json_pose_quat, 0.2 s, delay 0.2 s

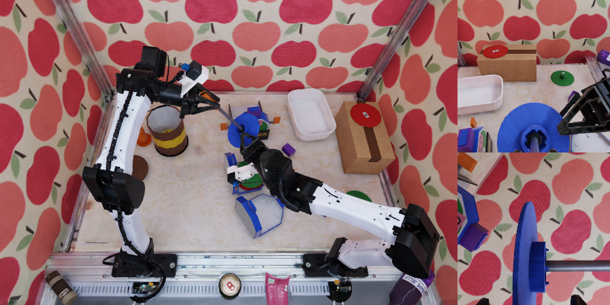R 311 -23 275, 90 35 -25, 0 57 82, 55. L 358 79 392, -1 -96 -27, -100 1 -1, 20. Camera -141 50 963, 51 -1 -86, 0 -100 1
{"right": {"position": [0.311, -0.023, 0.275], "rotation": [0.474, 0.249, 0.750, 0.389], "gripper": 0.055}, "left": {"position": [0.358, 0.079, 0.392], "rotation": [0.429, 0.559, -0.566, 0.428], "gripper": 0.020}}

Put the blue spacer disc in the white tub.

{"right": {"rotation": [0.475, 0.249, 0.748, 0.390], "gripper": 0.000}, "left": {"gripper": 0.000}}
